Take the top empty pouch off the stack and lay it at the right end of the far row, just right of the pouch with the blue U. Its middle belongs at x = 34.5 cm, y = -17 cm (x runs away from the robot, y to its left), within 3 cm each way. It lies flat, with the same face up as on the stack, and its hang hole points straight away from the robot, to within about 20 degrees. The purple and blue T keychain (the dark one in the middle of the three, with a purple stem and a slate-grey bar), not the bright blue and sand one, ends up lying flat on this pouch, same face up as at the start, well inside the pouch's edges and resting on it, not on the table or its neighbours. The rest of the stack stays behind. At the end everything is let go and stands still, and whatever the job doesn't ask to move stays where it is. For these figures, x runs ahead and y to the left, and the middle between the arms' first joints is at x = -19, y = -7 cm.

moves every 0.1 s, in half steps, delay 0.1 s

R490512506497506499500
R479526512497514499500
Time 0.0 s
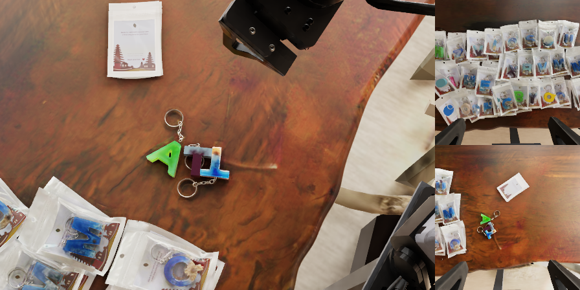C571 R505612319463589528556497583092 L435611204459588524553502585092

R456556524495530499500
R436580536492544498500
R418598554490558499500
R408604567493570500500
R405604571494576501500
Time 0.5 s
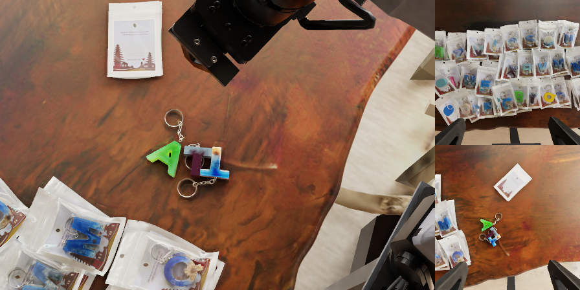C571 R495627323473593526569500572092 L435611204459588524553502585092

R402604571497578502500
R407604570497580502500
R406602568498580504500
R407592570500578504500
R409588569501576506500
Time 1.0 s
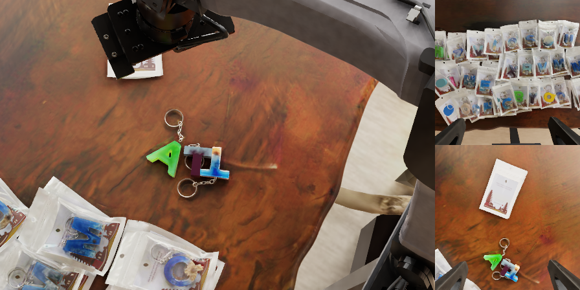C571 R477653335491596525593499536092 L435611204459588524553502585092

R429590561503562505500
R450594553504548502500
R477578539505530501500
R485554537507520503500
R491524528509512504500
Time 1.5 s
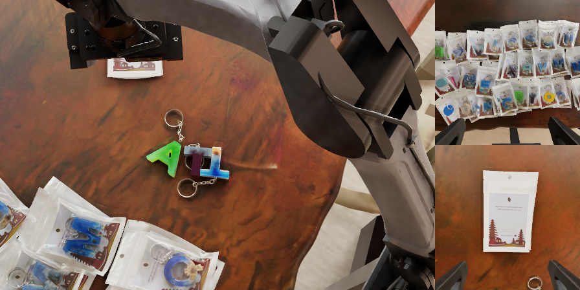C571 R465673344498597524600500508092 L435611204459588524553502585092

R500516519507508500500
R508516514504506495500
R513518511503506493500
R515518510502506492500
R515518510502506492500
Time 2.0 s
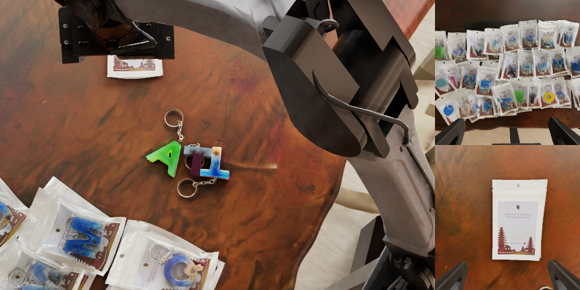C571 R463674346494596526600504506092 L435611204459588524553502585092

R516516507502506492500
R513512506501504495500
R509504504
R505502501
hold
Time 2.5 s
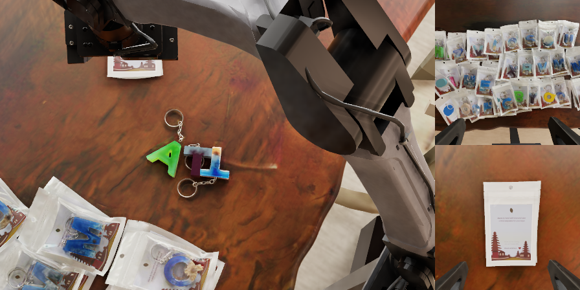C571 R464676347498596527600501503092 L435611204459588524553502585092

hold
hold
R502516503
R502534511
R500544512501500502500
R498546513
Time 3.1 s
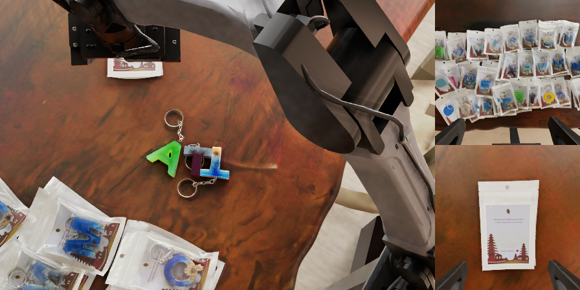C571 R466679348499596527600500503092 L435611204459588524553502585092

R494532509
R487520510503496505500
R486508508503496505500
R488502507503496505500
R493500504
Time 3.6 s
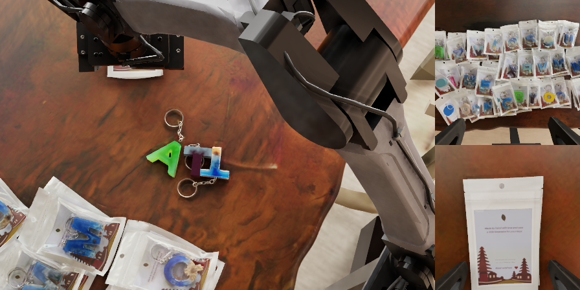C571 R466685349499596527600500502092 L435611204459588524553502585092

R495500503
R495498503
R493496504
R494496501
R496496500
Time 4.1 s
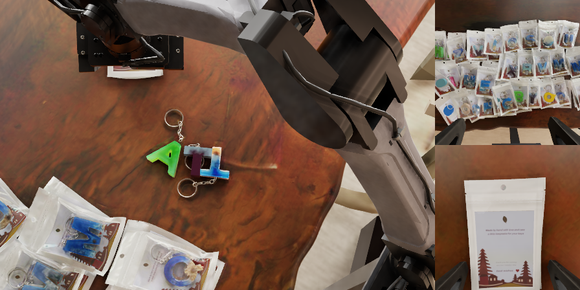C571 R466685349498596528600501502092 L435611204459588524553502585092

R496496500
R497498499
R497498499
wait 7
R499488498
R499478498
R499482498
R497484499
R496488500
R496492500
R497492499
R497492499
R499492498
R499492498
R499492498
R499492498
R499492498
R499492498
R499492498
R498492501
R497492502
R497492502
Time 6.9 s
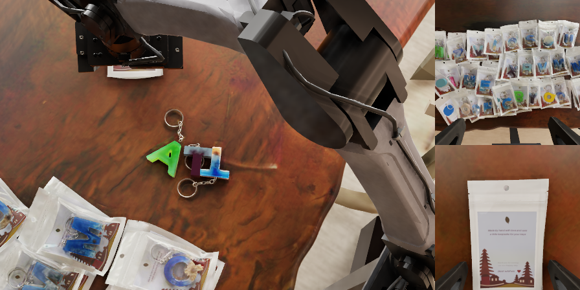C571 R465685349498596528600501504092 L435611204459588524553502585092

R497492502
R498482501
R498474501
R500480500
R502486499
R503496498
R503500498
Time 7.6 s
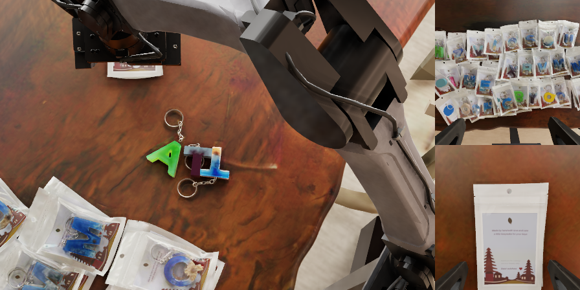C571 R465684350497596528600502504092 L435611204459588524553502585092

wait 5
R503500498
R505500497
R503500498
hold
hold
hold
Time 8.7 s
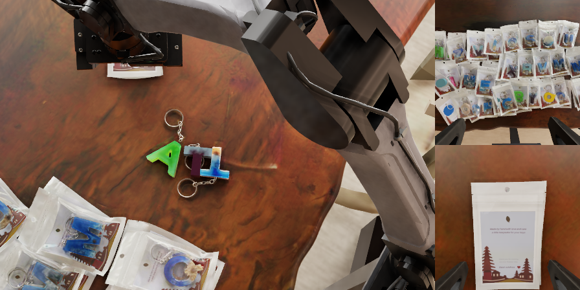C571 R465684349498596528600501504092 L435611204459588524553502585092

hold
R500502500
R500504500
R500506500
R498508501
R497506502
R495504503
R495504503
R495502503
R495504503
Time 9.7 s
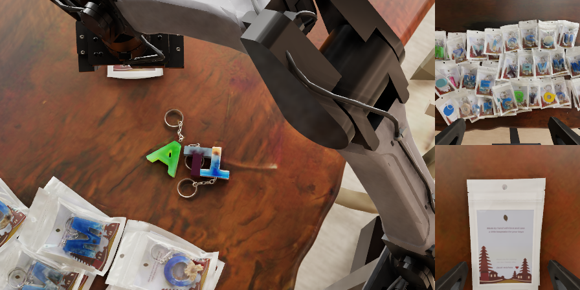C571 R466685349498596527600501504092 L435611204459588524553502585092

R497502502
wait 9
R500504500
R500506500
R500506500
R500506500
R500506500
R500506500
R502506499
R502506499
R502506499
R502506499
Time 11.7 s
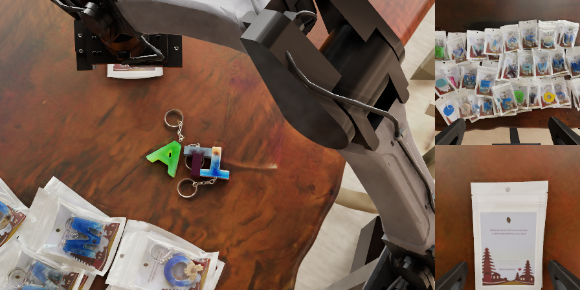C571 R465684349497596528600502504092 L435611204459588524553502585092

R502506499
R502506499
R502506499
R502504499
R502504499
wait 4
R500502500499500498476
R500504500499500498476
R500502500499500498488
R500502500499500498494
R500500500499500498494
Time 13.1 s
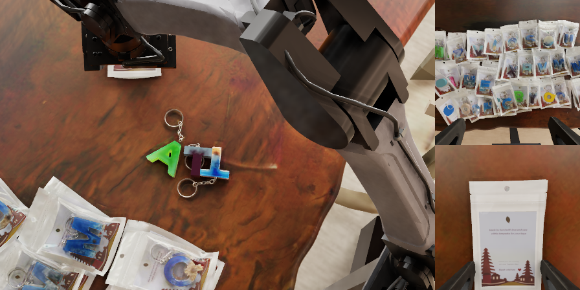C571 R465685349497596528600502504075 L435611204459588524553502585092

R500502500499500498494
R498488501500500500504
R498474501
R488454488
R478436478
R452436454
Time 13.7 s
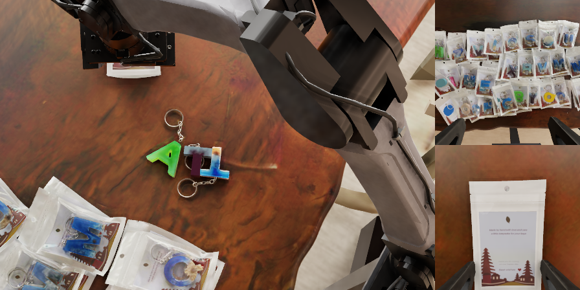C571 R465683349498596528600502503075 L435611204459588524553502585092

R432448426
R439468422
R460482433500504493500
R492486467502508492500
R505484492504508495500
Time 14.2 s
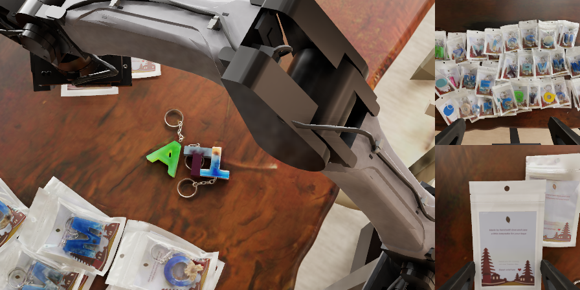C571 R451677337495596526600504507075 L435611204459588524553502585092

R512482504505508497500
R510480505506506499500
R509480506508504498500
R509480506508504498500
R506480506506502499500
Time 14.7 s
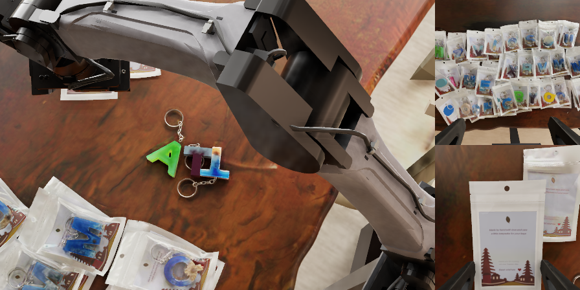C571 R452677337497596526600502504075 L435611204459588524553502585092

R502482503
R499482503
R497482502
R496484500
R496484500
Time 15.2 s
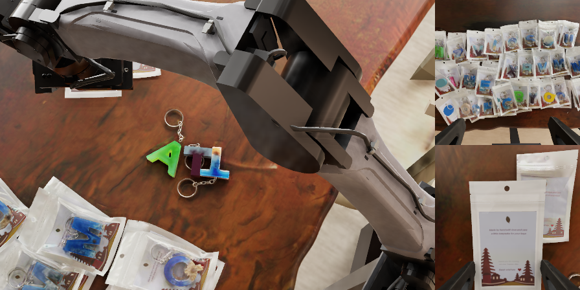C571 R453677337499596528600500503075 L435611204459588524553502585092

R497488499
R498488501
R497488499
R497490499
R497492499
hold
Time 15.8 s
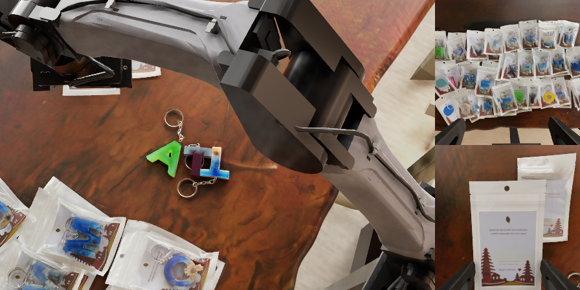C571 R453675338498596529600501503075 L435611204459588524553502585092

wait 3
R492502491500490500500
R485500483500480500500
R467500464499454498500
R448500445497432499500
R432502426496412500500
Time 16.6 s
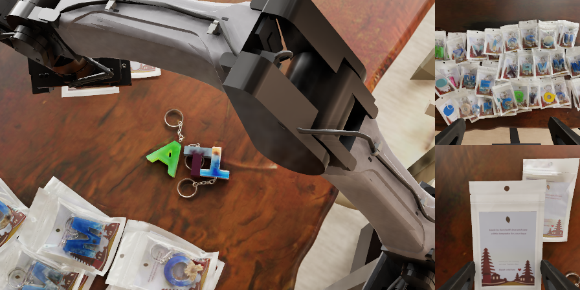C571 R451674336497596529599499513075 L435611204459588524553502585092

R422502416495402503500
R416500415495396503500
R414498416495394503500
R420520429494406506500
R435556439494420501500
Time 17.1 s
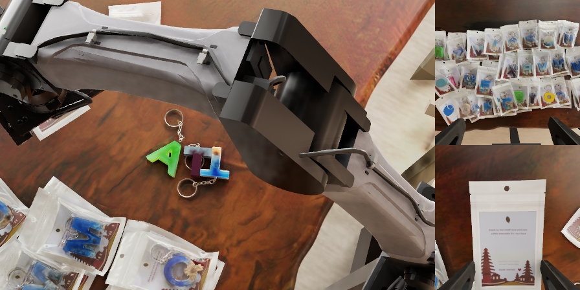C571 R439671320483596522577499563075 L435611204459588524553502585092

R461592455493444497500
R473608467492464495500
R483606475491478496500
R487600478491484496500
R488584479492488498500
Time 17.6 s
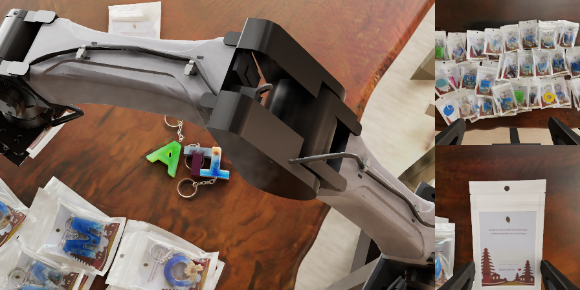C571 R435675315477596518559499580075 L435611204459588524553502585092

R489572481492490498500
R489566481491490496500
R490564480491490496500
R493566481491492496500
R493564481492492495500
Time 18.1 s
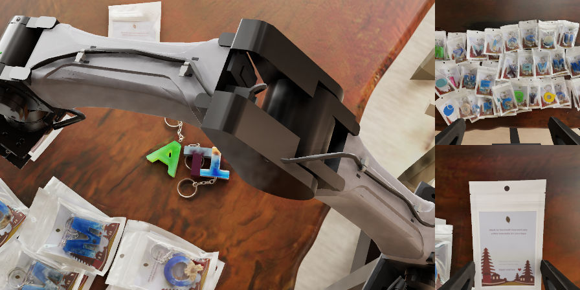C571 R434677315476595517558500581075 L435611204459588524553502585092

R496558481492494495500
R498538485495494496500
R499514491
R498498497
hold
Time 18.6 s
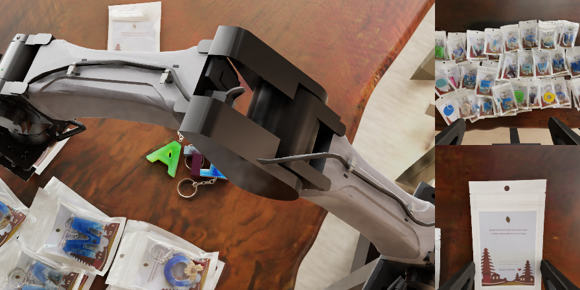C571 R433685312477596513555501583075 L435611204459588524553502585092

R503496501
R502496499
R502496499
R503496501
R503496501
R502496499
R502496499
R502496499
R503496501500502500514
R502496499500502500512
R503496501499502498507
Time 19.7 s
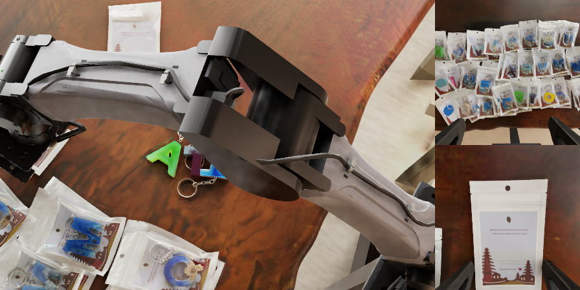C571 R433685312477596513555502584082 L435611204459588524553502585092

R505498504
R505498504
R505498504
R503480505
R502462503
R513432502500498500500
R520406502502496503500
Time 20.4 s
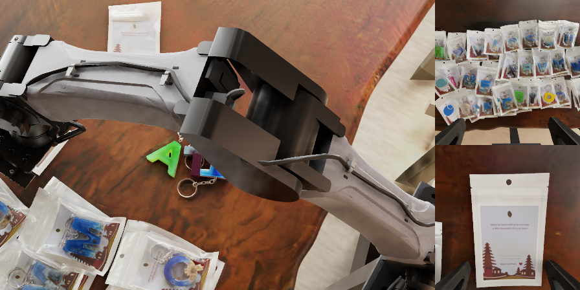C571 R434685311479597512555501584086 L435611204459588524553502585092

R563410497504484507500
R605422493506474510500
R642450491506466510500
R634470498508460516500
R622482501510456520500
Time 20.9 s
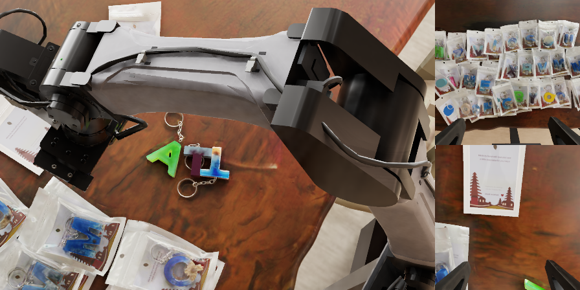C571 R458676307483598509546500589086 L435611204459588524553502585092

R617486497511454522500
R607484496511454522500
R603482496511454522500
R574482500510460520500
R551486500510466517500
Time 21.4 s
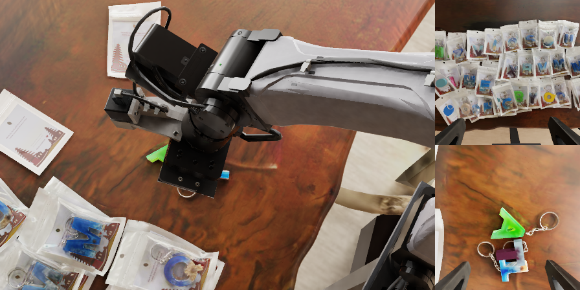C571 R490676304477597506525500597086 L435611204459588524553502585092

R514488501507474515500
R497490502504482511500
R484490505504488511500
R485490507503494510500
R485490507503496510500
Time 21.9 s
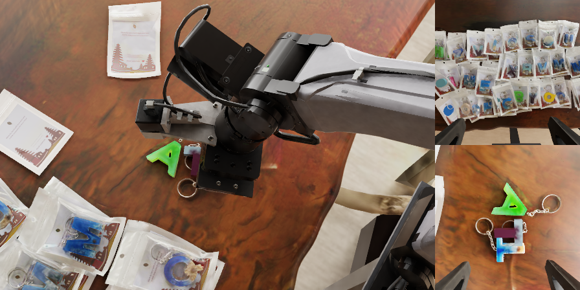C571 R496676303474596505514499599086 L435611204459588524553502585092

R485490507503496510500
R488490507502498508500
R491492505501498506500
R495494503
R497496502
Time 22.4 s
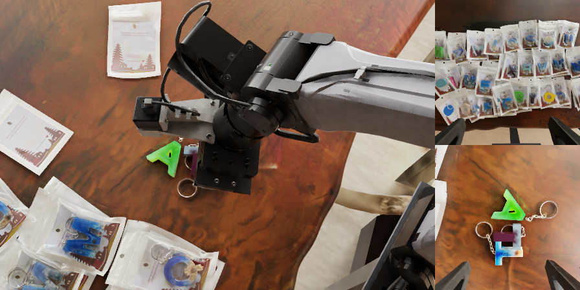C571 R495675303471596505512498599086 L435611204459588524553502585092

hold
hold
hold
R487516501500502500477
R475532501500502500477
R472550500500502500488
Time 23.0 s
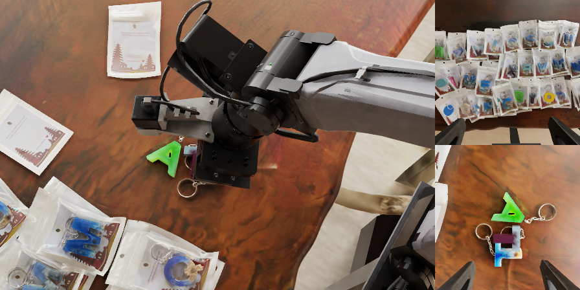C571 R493675304469595506512498599069 L435611204459588524553502585092

R476566498
R485560495
R488546496
R492530498
R495524496
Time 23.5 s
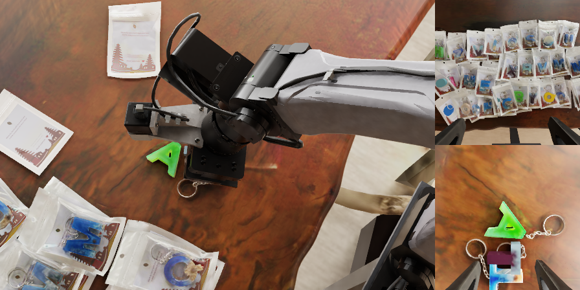C571 R490682305468594506512498599063 L435611204459588524553502585092

R500522493499502494500
R502522492498502492500
R504524491498502492500
R506520494498502492500
R506510499
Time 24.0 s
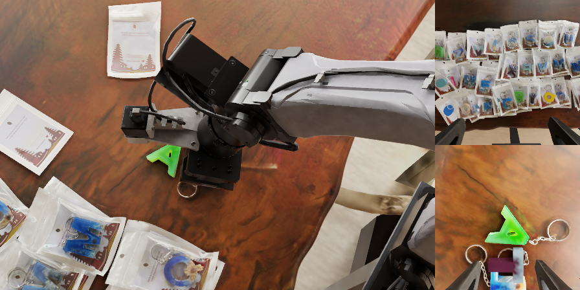C571 R489684304468595505512499599063 L435611204459588524553502585092

R504504502
R504502502
hold
R503502501502500499470
R503500501502500499470
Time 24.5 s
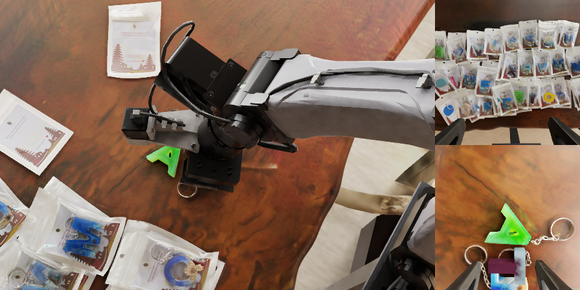C571 R490685304469595505513499599056 L435611204459588524553502585092

R502500499500500500485
R500500500500500500494
R500500500500500500494
R500500500500500500494
R502488499500500500504
R500478500
R494456501
R485434502
R469426507
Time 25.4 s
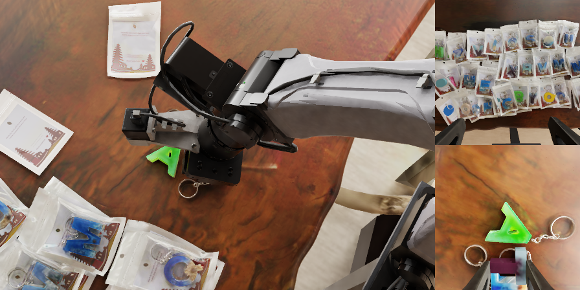C571 R490684303471596505513499599040 L435611204459588524553502585092

R457430510
R471450506
R488470503
R500486500
R500488500
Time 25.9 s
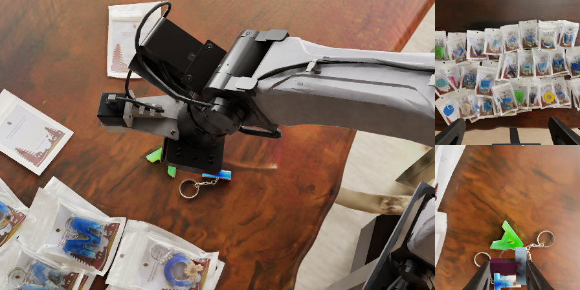C571 R484676305469595506512498599040 L435611204459588524553502585092

R497486502
R497486502
R495488503
R497492502
R498496501
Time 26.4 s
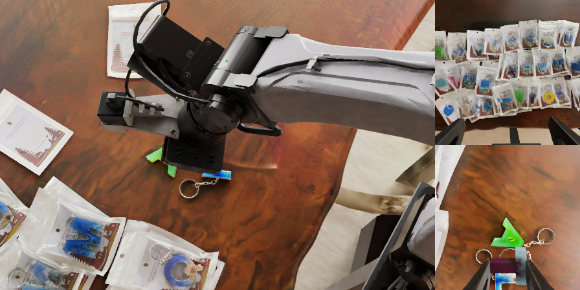C571 R484675305470595506513498599040 L435611204459588524553502585092

hold
hold
hold
R481498504500502500500
R466498506500506500500
R428496513500512500500
